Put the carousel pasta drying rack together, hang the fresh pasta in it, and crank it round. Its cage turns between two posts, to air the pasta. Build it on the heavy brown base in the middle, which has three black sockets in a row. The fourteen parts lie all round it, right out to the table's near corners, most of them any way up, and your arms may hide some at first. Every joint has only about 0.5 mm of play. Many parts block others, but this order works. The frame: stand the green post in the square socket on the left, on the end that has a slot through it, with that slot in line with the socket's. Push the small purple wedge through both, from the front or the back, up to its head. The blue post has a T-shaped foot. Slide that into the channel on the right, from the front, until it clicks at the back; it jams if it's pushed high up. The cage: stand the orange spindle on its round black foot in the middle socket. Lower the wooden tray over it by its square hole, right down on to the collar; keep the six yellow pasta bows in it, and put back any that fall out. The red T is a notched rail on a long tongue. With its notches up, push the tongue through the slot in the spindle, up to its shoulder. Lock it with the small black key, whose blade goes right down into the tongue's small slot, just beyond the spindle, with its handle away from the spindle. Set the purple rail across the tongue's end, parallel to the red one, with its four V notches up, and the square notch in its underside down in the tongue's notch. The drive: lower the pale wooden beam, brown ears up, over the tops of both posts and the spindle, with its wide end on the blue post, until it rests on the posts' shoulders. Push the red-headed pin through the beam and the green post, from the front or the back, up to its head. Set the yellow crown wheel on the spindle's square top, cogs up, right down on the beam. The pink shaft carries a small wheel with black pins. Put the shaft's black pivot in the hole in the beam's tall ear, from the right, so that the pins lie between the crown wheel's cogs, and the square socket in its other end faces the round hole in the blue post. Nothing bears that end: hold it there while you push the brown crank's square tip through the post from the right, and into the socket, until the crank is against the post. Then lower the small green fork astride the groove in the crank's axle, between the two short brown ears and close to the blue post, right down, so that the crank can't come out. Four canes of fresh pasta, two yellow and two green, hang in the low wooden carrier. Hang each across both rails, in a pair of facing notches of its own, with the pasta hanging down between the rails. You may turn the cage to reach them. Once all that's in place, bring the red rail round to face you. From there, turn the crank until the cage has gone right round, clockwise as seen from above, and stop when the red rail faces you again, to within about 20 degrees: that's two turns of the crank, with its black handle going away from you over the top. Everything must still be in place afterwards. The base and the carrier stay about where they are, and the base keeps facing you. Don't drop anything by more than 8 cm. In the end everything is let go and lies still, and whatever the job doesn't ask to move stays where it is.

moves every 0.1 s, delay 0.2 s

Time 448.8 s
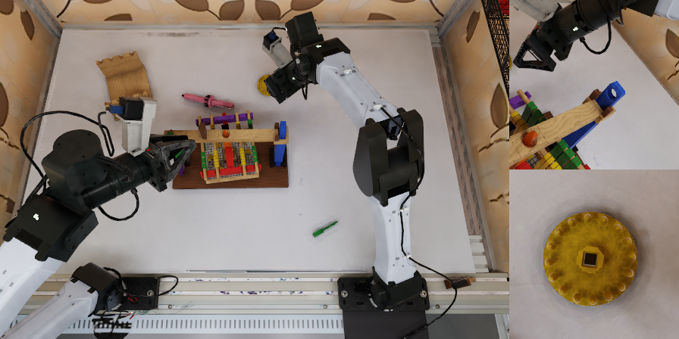C571 R519696377472590534576500565081 L474640312575535557566450444023

R501501498 L498509497496499503500
L498505499
hold
L499499502
L500498502
